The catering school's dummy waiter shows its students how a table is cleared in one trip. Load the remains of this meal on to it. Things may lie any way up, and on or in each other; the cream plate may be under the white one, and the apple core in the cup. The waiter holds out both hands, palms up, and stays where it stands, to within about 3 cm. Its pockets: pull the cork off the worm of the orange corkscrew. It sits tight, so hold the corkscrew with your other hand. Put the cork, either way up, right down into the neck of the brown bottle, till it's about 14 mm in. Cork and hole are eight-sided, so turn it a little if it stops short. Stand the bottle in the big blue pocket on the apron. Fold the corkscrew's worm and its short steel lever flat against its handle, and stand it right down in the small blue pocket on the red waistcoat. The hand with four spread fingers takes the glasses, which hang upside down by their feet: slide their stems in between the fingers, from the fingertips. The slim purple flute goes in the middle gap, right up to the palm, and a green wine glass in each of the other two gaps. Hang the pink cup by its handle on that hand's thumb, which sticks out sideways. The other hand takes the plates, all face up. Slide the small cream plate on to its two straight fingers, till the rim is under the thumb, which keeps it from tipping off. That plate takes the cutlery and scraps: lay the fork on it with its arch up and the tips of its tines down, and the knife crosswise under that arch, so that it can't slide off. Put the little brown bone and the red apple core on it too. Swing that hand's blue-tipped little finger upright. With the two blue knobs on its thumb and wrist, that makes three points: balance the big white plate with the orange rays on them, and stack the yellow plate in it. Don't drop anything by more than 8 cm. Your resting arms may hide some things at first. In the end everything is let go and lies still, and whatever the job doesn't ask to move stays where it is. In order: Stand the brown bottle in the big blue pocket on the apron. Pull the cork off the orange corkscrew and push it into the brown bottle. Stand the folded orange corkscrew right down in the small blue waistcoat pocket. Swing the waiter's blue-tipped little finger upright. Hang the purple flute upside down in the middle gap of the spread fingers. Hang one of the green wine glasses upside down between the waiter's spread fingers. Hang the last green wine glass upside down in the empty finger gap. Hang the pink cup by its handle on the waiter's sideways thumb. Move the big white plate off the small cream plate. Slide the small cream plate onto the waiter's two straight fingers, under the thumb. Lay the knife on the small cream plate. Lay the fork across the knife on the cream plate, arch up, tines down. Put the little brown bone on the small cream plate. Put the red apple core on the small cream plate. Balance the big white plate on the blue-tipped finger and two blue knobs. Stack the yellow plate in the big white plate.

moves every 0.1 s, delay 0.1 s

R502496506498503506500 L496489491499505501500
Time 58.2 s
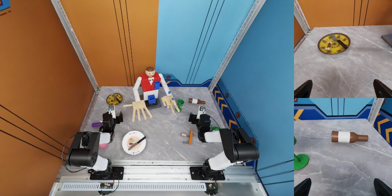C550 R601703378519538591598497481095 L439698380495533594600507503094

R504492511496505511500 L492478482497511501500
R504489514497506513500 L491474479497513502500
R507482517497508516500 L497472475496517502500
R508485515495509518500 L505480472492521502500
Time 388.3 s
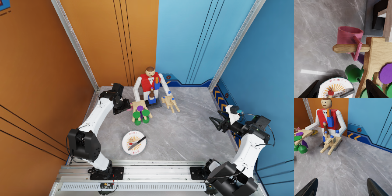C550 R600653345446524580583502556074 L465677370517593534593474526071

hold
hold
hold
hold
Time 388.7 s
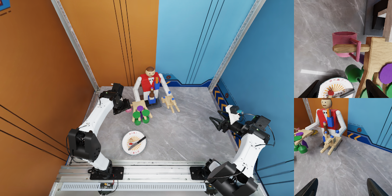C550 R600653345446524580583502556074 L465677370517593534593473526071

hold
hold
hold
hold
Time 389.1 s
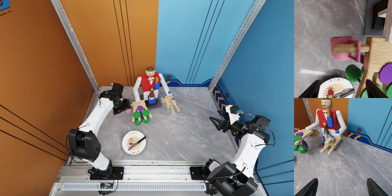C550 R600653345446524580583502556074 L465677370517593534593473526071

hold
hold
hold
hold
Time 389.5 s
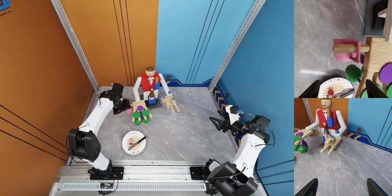C550 R600653345446524580583502556074 L465677370517593534593473526071

hold
hold
hold
hold
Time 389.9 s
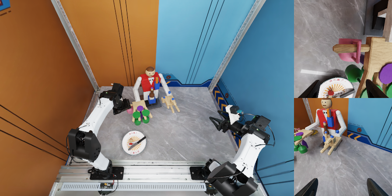C550 R600653345446524580583502556074 L465677370517593534593473526071

hold
hold
hold
hold
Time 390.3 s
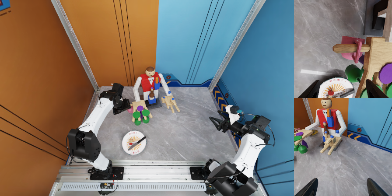C550 R600653345446524580583502556074 L465677370517593534593473526071

hold
hold
hold
hold
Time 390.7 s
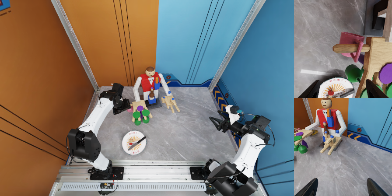C550 R600653345446524580583502556074 L465677370517593534593473526071

hold
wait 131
R487508498503494495500 L491492495505505499500
R475516496506489489500 L483485491511510498500
R464523494509485485500 L477479485516514497500
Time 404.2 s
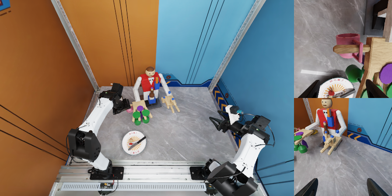C550 R599653345444524579582500558074 L463677370518592535593473525071

R461524493510484482500 L478474481519517498500
R475516496509489485500 L489478487516516499500
R478516497509490485500 L492483488515517499500
R475520497509489484500 L491487487516518500500
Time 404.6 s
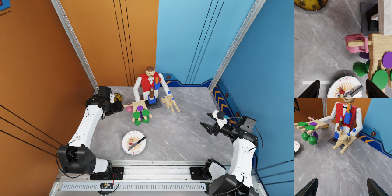C550 R586659343434526571570485570074 L454670365524586546594468511071

R479518497507491487500 L492491488513515500500
R477518497508490486460 L493485487516515500500
R475519498510489485460 L494483488519517500500
R480518498508491487462 L496488489515514499500
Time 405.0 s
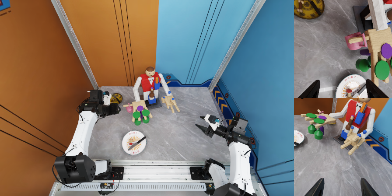C550 R578664341429530564558473577045 L449668362530580553594467496071

R478518498510491486482 L495486488517514500500
R477518499512490485490 L496484488520516500500
R468523497514487484500 L493484485523517500500
R467523498516487484500 L492481484526517500500
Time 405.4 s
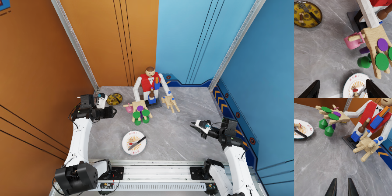C550 R567670338423534554541461582017 L444666358535571560593468483071

R468521500519488485500 L496480485527518501500
R468519502520488485500 L498480485527518502500
R481511506517494489500 L504484490521516502500
R480510507517494490500 L504485490521515502500
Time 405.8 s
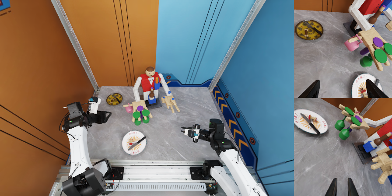C550 R554678334418538543518445582017 L438662353541558571591474469071

R476512506518493490500 L503485488523515502500
R479511504515494492500 L503488489519512501500
R477512503516494492500 L503486488521513502500
R475512504519493492500 L504485487522514503500
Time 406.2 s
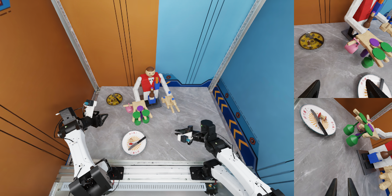C550 R546682333417540538504436576017 L435659351545546576589482458071

R477509502517494493500 L504488487519511502500
R476511501518493493500 L505488486520511502500
R474511501519493492500 L506488485521511502500
R478507502518494494500 L506489486518509501500
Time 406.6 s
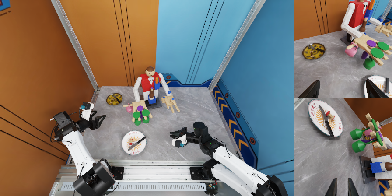C550 R538688330416543533490428568017 L432656349549535580586494450071

R475509501518493494500 L509492490513508499500
R474513500520492493500 L512495493508507498500
R478508501518494495500 L511497495505505497500
R476510498518493494500 L508499496503504496500
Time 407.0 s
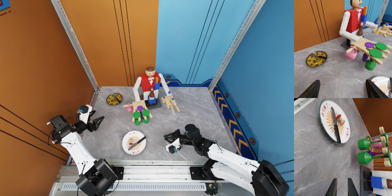C550 R528694327416547527475422557017 L431654347552527581584503446071

R474511499520492494500 L508500496502503496500
R477509500517493496500 L507500496501503496500
R477509500517493496500 L507500497501503496500
R476504502518493497500 L507499497501503496500
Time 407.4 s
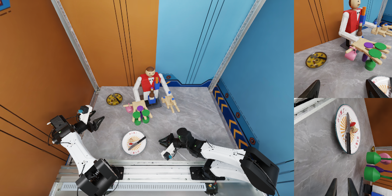C550 R521701323418552522461419545017 L432654347553526581583503445071

R475505501518493497500 L507498497502502496500
R475502502516493498500 L507497497502502496500
R477495507516495500500 L507497497502502496500
R478491508514496502500 L507497496502502496500
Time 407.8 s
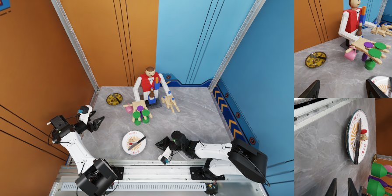C550 R516707320420556519451419533017 L432655347553527581583503444071

R481492507512497502500 L507497496502502496500
R483493507510498502500 L507498497502502496500
R484493506509498502500 L507498497502502496500
R485493506509498502500 L507498497502502496500
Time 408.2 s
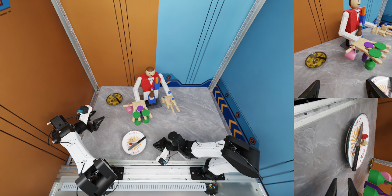C550 R512709319420557519448418524017 L432655347553526581583503445071

R485493505509498502500 L508498496502502496500
R486494505508499502500 L508498496501502496500
R488492506507500503500 L508498496501502496500
R490491507506500503500 L507498496501502496500
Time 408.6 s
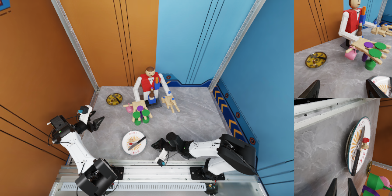C550 R510710319420557519446418520017 L432655347553526581583503445071

R492490508505501503500 L508498496501502496500
R492490507504501503500 L508497496501502496500
R493491507504501503500 L507497497502502496500
R493491506504501503500 L507497497502502496500
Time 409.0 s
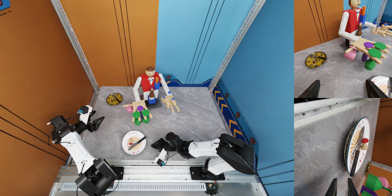C550 R509709319420557519446418518017 L432655347553526581583503445071

R493492506504501503500 L507497497502502497500
R493492506504501503500 L507497497502502497500
R494492506504501503500 L507497497502502496500
R494492506504501503500 L507497497502502496500
R494492506503501503500 L507497497502502497500
R494492506503501503500 L507498496502502497500
R494492506503501503500 L507497496502502496500
R494492505503501503500 L508497496501502496500
R494492505503501503500 L508498496501502496500
R494493505503501502500 L508498496501502496500
R495493505503501502500 L508498497501502496500
R495494505503501502500 L507498497501502496500
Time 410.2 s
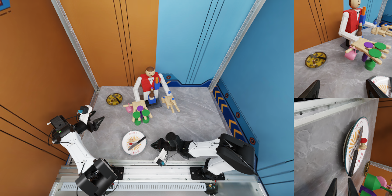C550 R509709319419556519447417517017 L432655347553526581583503445071

R496495505503501502500 L507498496502502497500
R496495505503501502500 L507498496502502497500
R496495505503501501500 L508498496501502496500
R496495504502501501500 L508498497501502496500
R496495504 L507498497501502496500
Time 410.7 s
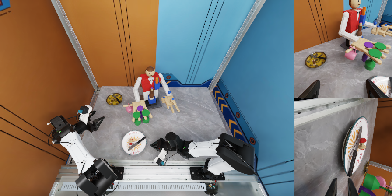C550 R509709320419555520447417517017 L432655347553526581583503445071

R497496504 L507498497502502497500
R497496504 L508498496502502497500
R497496504 L507497496502502497500
R497496504 L508498496502502497500
R497496504 L508498497501502496500
R497496504 L508498496501502496500
R498497503 L507498496502502497500
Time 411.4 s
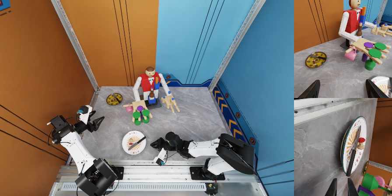C550 R508708320419555520448416516017 L432655347553526581583503445071

R499499502 L507498497502502497500
L508498497501502496500
L508498496501502496500
L507498496502502497500
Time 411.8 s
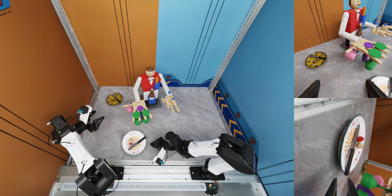C550 R508707321419554521448416516017 L432654347553526581583503445071

L508498496502502497500
R491507501 L508498496501502497500
R484512501 L508498496501502496500
R482512502 L507498497501502496500
R482506503 L507498497501502497500
R483499505501501504500 L507498497502502497500
